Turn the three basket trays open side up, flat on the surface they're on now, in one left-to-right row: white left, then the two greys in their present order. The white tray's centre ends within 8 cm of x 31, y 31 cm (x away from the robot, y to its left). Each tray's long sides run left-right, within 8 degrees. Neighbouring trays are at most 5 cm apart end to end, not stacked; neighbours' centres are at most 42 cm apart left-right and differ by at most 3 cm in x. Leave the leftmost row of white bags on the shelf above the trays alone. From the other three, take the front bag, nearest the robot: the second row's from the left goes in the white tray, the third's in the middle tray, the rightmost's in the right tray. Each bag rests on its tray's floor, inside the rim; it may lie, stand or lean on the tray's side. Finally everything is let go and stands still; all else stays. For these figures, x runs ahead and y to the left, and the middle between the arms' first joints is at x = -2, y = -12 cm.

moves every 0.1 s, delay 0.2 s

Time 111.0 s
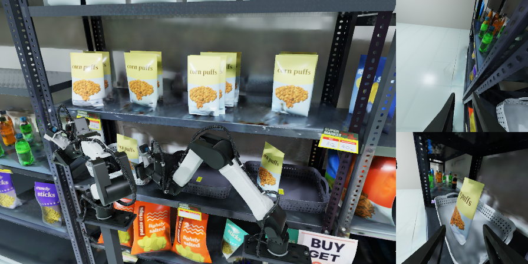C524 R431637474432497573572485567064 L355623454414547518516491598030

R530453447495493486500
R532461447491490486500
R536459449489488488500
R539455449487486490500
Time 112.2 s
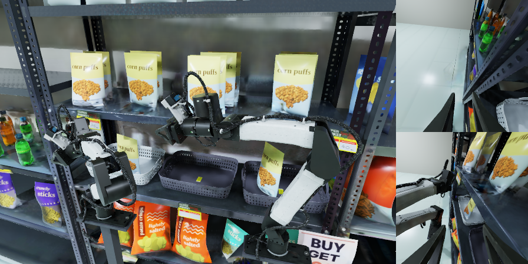C524 R471580435416520551548482586064 L355623454414547518516491598030

R566454485491496507500
R566452486492498510500
R561453493493500511500
R557454500494502512500
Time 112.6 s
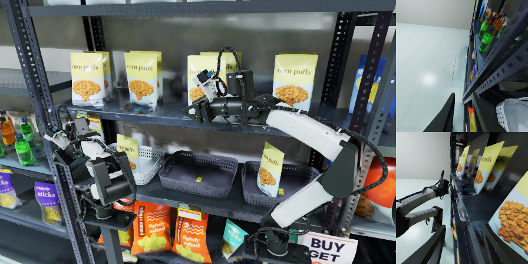C524 R493564436416517552551490586064 L355623454414547518516491598030

R547451509497501512500
R538449515500499513500
R525458522500493512500
R515471530498489510500
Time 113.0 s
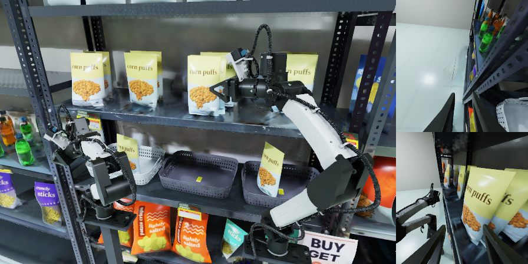C524 R515547442423507563563496578064 L355623454414547518516491598030

R505480520500488507500
R500480505504490505500
R497481489506492503500
R498476481509494503500
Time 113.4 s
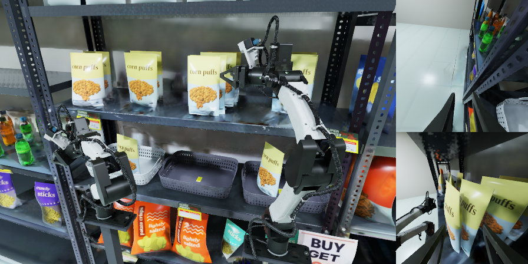C524 R522543457421506561561507579064 L355623454414547518516491598030

R499479483508495502500
R500481485507497502500
R500482485506497502500
R501483486506498502500
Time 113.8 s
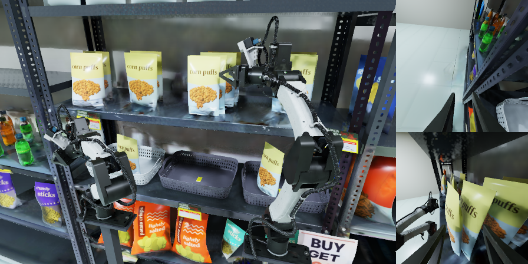C524 R521541456419504559559506581064 L355623454414547518516491598030

R501484487505498502500
R500489490504498501500
R500494495
hold
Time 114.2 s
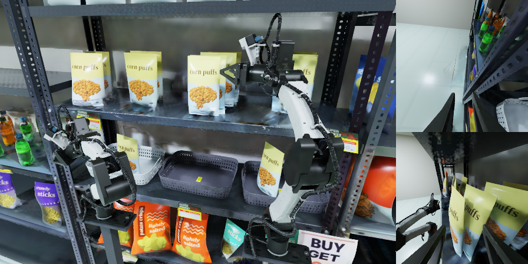C524 R521538453418500557557503582064 L355623454414547518516491598030

R500503504
R500504504
R500504504
R500504504
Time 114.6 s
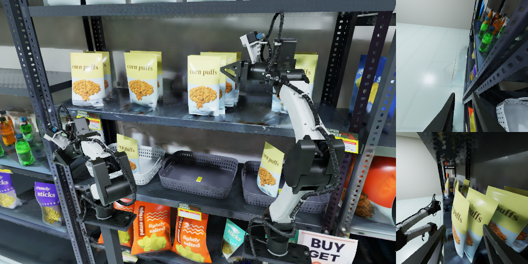C524 R521536452417498556556502583064 L355623454414547518516491598030

R500503504
R500503504
R500503504
R500503503
R500502502
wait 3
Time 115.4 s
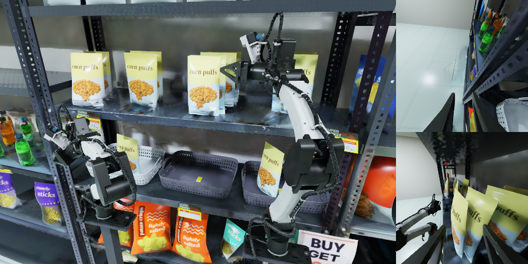C524 R521537453417499556556502583064 L355623454414547518516491598030

R497501503499502500500
R494501506
R487501509
R481501511500500500500
R477500513500499500500
R477498514501499500500
R477496513502497500500
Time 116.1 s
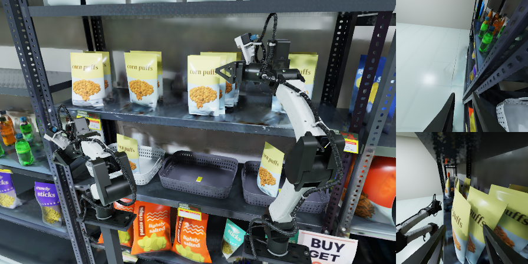C524 R516538455416501554554505584064 L355623454414547518516491598030

R478494509503496500500
R485492507505497500500
R491491504506499501500
R497490501506500501460
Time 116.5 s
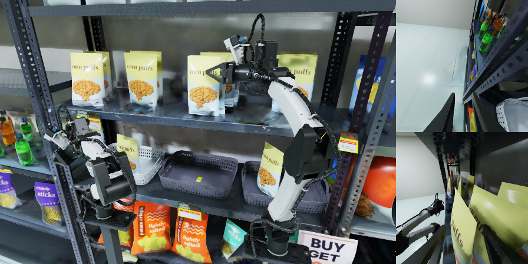C524 R509540459413503549550507587064 L355623454414547518516491598030

R498489499506501501460
R498490497505501501460
R498491495505501501474
R498492494505501501479
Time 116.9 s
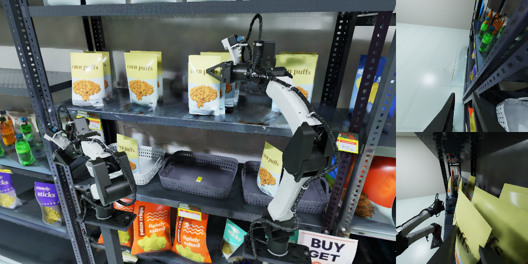C524 R508539459413503549549507587022 L355623454414547518516491598030

R499493494504501500481
R498495493503502500481
R498496492501503499481
R496491487502504500490
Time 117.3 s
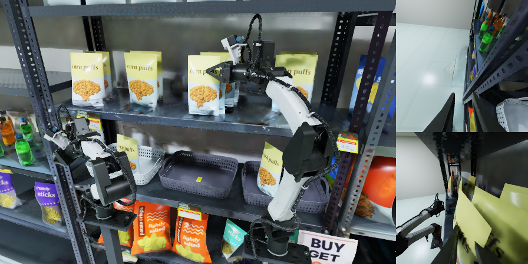C524 R508539459413503549549507587021 L355623454414547518516491598030

R495485482503504500490
R496482480504502501490
R499480480506501501490
R503480484507501502490
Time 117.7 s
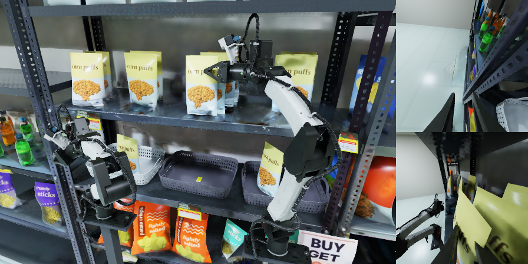C524 R505539458414504550551507586021 L355623454414547518516491598030

R504480485507501502490
R503480485508501502490
R503480485508501502490
R503480486508501502490
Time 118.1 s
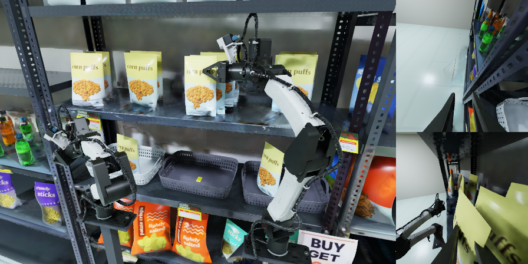C524 R505539457414505550551508586021 L355623454414547518516491598030

R504480486508501502490
R504481487508501502490
R503484490507501502490
R501490495505500501490
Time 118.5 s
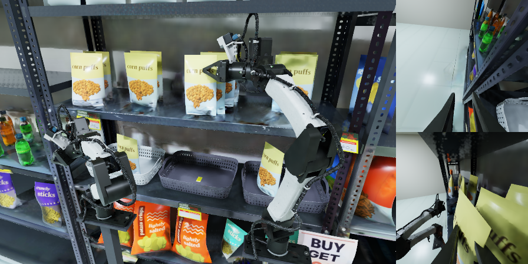C524 R505537455414504551551507586021 L355623454414547518516491598030

R500495501
R499498505
R499500505
R499500505
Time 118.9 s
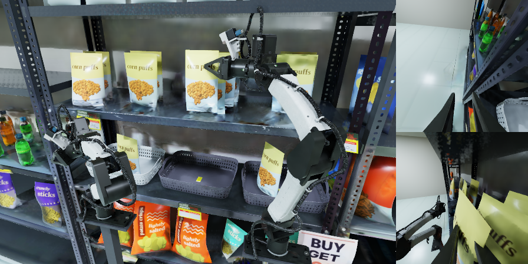C524 R506534452414501551551504586020 L355623454414547518516491598030

R499501505
R499502505
R499503504
R499503503
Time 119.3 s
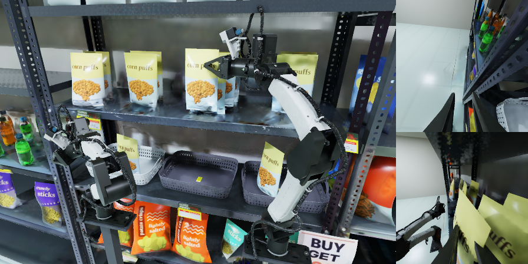C524 R506533453414499551551502586020 L355623454414547518516491598030

R499502500
hold
hold
R498499501497500505490
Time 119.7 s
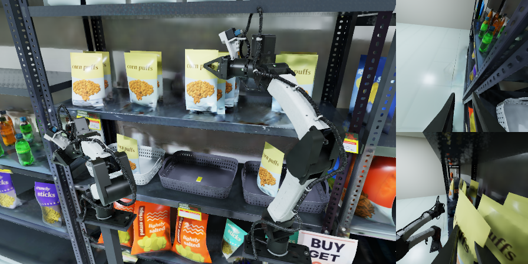C524 R505534453414500551551503586020 L355623454414547518516491598030

R497497502494501509490
R493493496489500518490
R491491487484499525490
R489492476482498530490
R491490470483498533490
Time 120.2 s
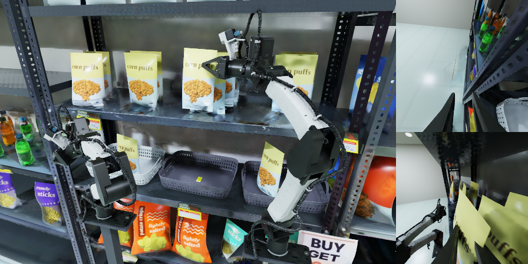C524 R502535454414495550549515586020 L355623454414547518516491598030

R493501470488499530490
R494513474492501526490
R494530480496504519490
R494540484500505515490
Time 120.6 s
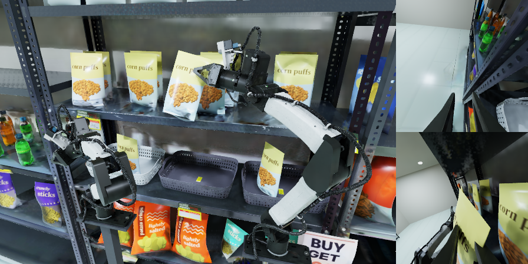C524 R495539443414482547538538585020 L355623454414547518516491598030

R496546485503507512490
R498548485504508512490
R501548484505508511490
R504547484507509511490
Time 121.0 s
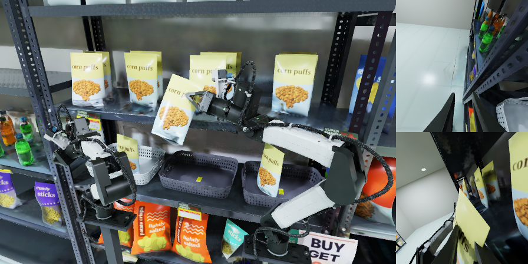C524 R490558437414479547535543583020 L355623454414547518516491598030

R506551487506509510490
R506555490504509509490
R511555493500509510490
R515554497496509511490
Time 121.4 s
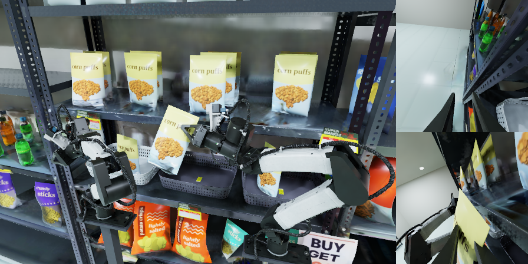C524 R486583431416478550537542582020 L355623454414547518516491598030

R525549509490513513490
R534543519486517517490
R540521536482522525490
R543503548481525531490
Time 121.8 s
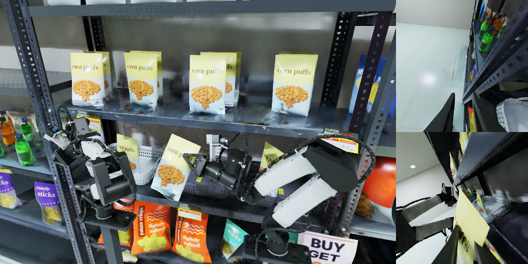C524 R488610432422484560546549574020 L355623454414547518516491598030

R547486559484527536490
R550480565486529537490
R543481567491526529490
R536482567495522521490
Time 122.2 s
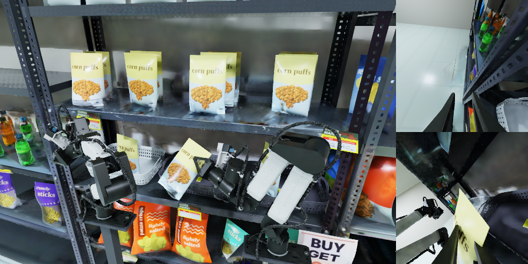C524 R496615446441484579551568552020 L355623454414547518516491598030

R533492564499518507490
R530504561501514494490
R521517548503506478490
R509526536505497464490
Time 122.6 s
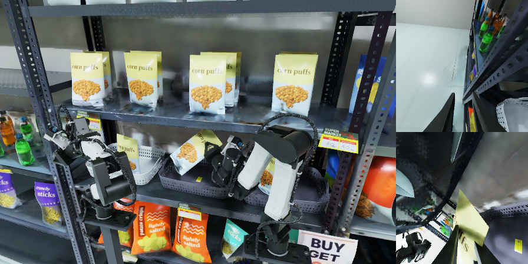C524 R508611470467481593552578535020 L355623454414547518516491598030

R495523516509486456490
R486519503511479451490
R479516493512474452490
R477514488513472454490
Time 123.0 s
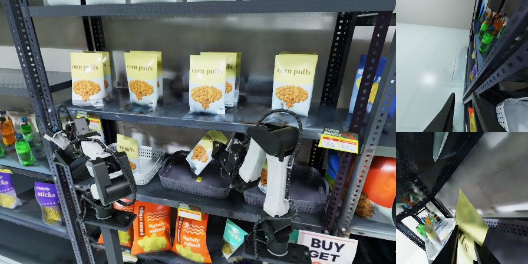C524 R515619482464487592577551537020 L355623454414547518516491598030

R478513487512474462490
R481512487511476469490
R486513490509483479490
R491513492507490487490
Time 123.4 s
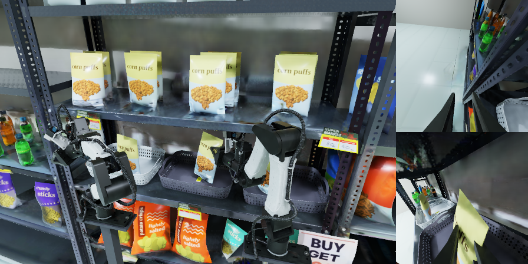C524 R512626481443497582581518556020 L355623454414547518516491598030

R495510495504494493490
R497509497503497497490
R499503496502497498490
R499501496
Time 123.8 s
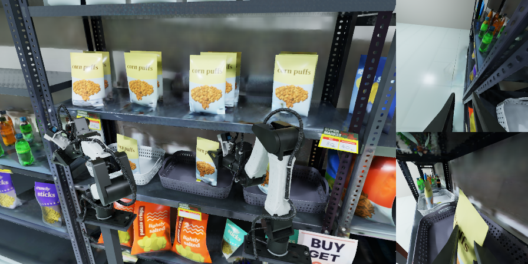C524 R510630479436501577577504564020 L355623454414547518516491598030

R500500495500498500540
R500500496500498500540
R500501496500498500535
R500506496498498499507
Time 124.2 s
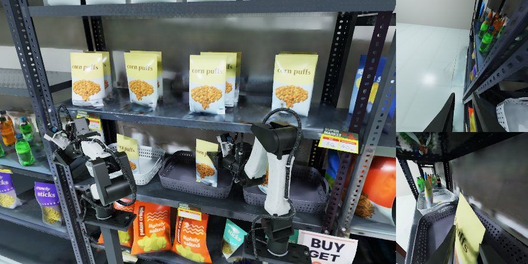C524 R510630479435500576576502565043 L355623454414547518516491598030

R500508496497498499500
R500509497496498499500
R501509497496499499500
R501509498496500499500
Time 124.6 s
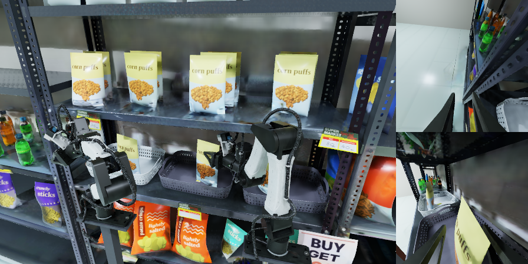C524 R509628479434497576576501566064 L355623454414547518516491598030

R502509497496500499500
R502510496496500499500
R504507493497499499500
R506504489
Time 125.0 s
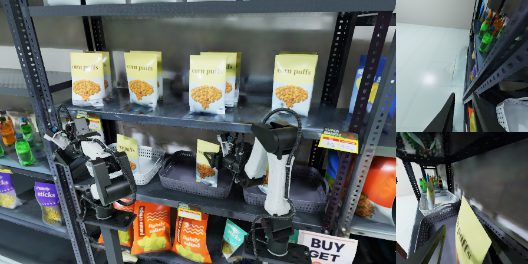C524 R510629478434498575575502566064 L355623454414547518516491598030

R512502483
R517500478498499499500
R520500476
R520501475
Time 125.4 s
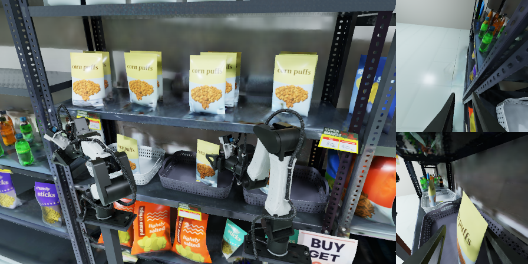C524 R513630474434500575575502566064 L355623454414547518516491598030

R514503482498499500500
R509505489498500500500
R503505496
R501504497
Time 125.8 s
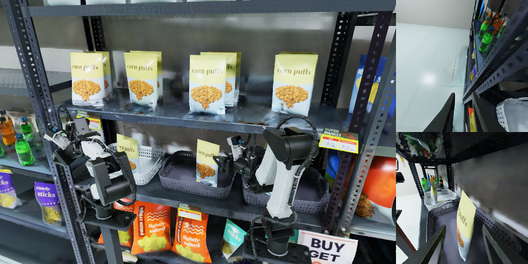C524 R519628469434499575575501566064 L355623454414547518516491598030

R501502498
R501502498
R501502498
R501502498
R501503499
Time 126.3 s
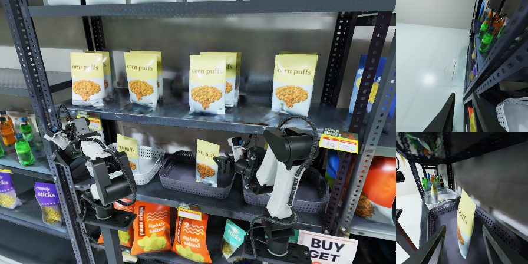C524 R519628468434499575575502566064 L355623454414547518516491598030

R501503500
R500503500
R500502500
hold
hold
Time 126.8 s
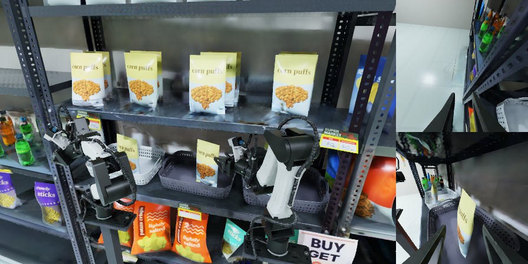C524 R520629468434500575575502566064 L355623454414547518516491598030

hold
hold
hold
hold
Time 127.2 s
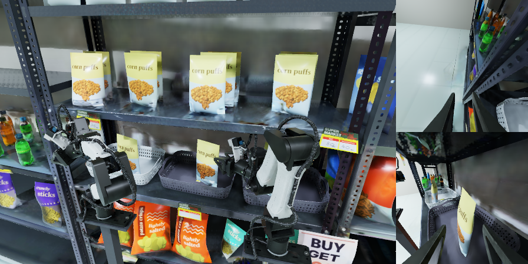C524 R520629468434500575575502566064 L355623454414547518516491598030

hold
hold
hold
hold
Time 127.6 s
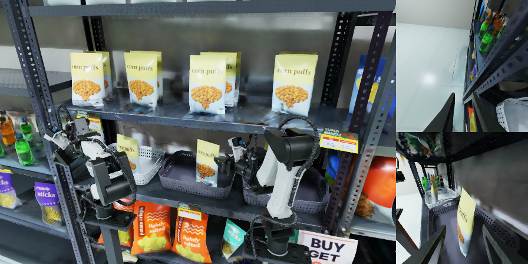C524 R520629468434500575575502566064 L355623454414547518516491598030

hold
hold
hold
hold
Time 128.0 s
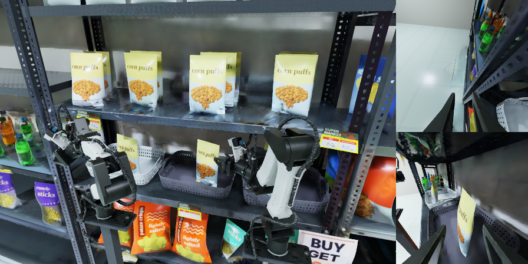C524 R520629468434500575575502566064 L355623454414547518516491598030

hold
hold
hold
hold
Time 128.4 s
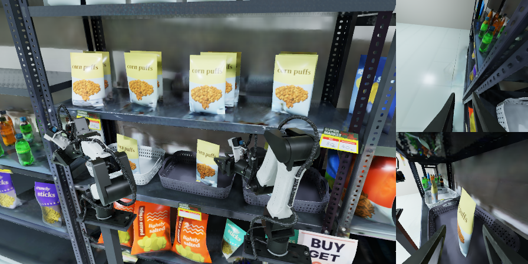C524 R520629468434500575575502566064 L355623454414547518516491598030

done
